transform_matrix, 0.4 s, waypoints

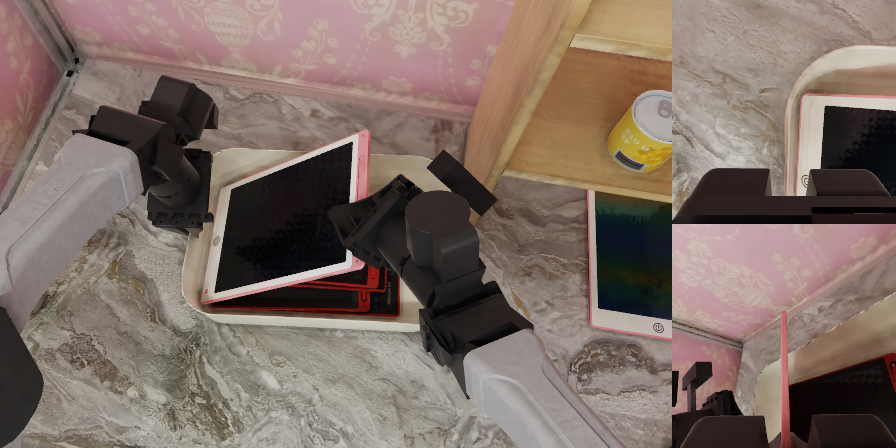R 458 47 162, 72 57 -40, 7 -63 -78, 5. L 440 247 65, 24 5 -97, 17 -99 -1, 3. Camera 165 -6 775, 42 8 -91, 19 -98 1
right matrix: 0.693 0.069 0.718 0.458 -0.530 -0.627 0.571 0.047 0.490 -0.776 -0.397 0.162; gripper: 0.005
left matrix: 0.956 0.170 0.240 0.440 0.163 -0.985 0.052 0.247 0.245 -0.011 -0.969 0.065; gripper: 0.003

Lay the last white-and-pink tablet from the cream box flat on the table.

right matrix: 0.587 0.014 0.809 0.434 -0.622 -0.631 0.463 -0.013 0.518 -0.775 -0.362 0.278; gripper: 0.000
left matrix: 0.958 0.161 0.236 0.439 0.156 -0.987 0.036 0.246 0.239 0.002 -0.971 0.065; gripper: 0.000
